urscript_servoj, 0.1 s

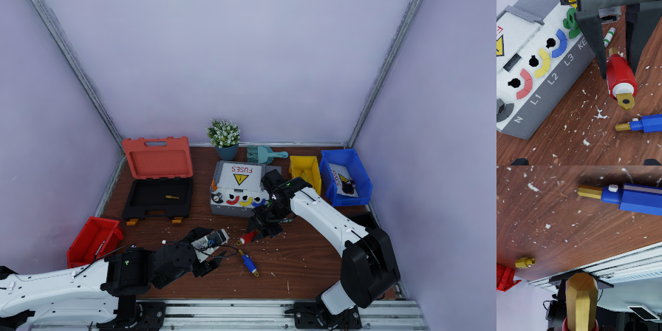R joints 30 89 70 -64 -37 83, 197 -72 156, -22 58 -78, -80 -57 -20, 26. L joints -76 57 48 -29 -28 3, 146 31 222, 62 -57 -54, -78 -53 -33, 68. Camera -117 -69 877, 64 1 -77, 0 -100 -1
servoj([0.5258, 1.5452, 1.2254, -1.1228, -0.6540, 1.4541]) # right
rq_move(182) # right
servoj([-1.3300, 0.9974, 0.8357, -0.5051, -0.4819, 0.0582]) # left
rq_move(65) # left

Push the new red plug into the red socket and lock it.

servoj([0.5566, 1.5843, 1.3017, -1.0758, -0.7392, 1.4661]) # right
rq_move(214) # right
servoj([-1.3341, 0.9865, 0.8309, -0.4729, -0.5243, 0.0250]) # left
rq_move(63) # left
